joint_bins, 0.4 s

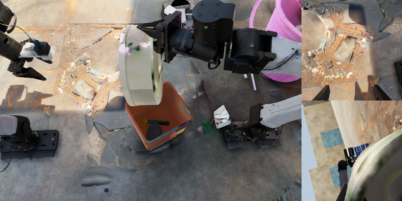R joints 72 72 71 -13 15 106, 170 -19 368, 54 81 -24, -31 -7 -95, 13. L joints -3 77 67 -83 30 97, 194 303 173, -9 -50 -86, -99 17 0, 63. Camera -200 -17 781, 40 -3 -92, -5 -100 1

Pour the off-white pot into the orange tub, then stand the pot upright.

111 166 180 83 119 106 0 128 128 128 128 128 128 167
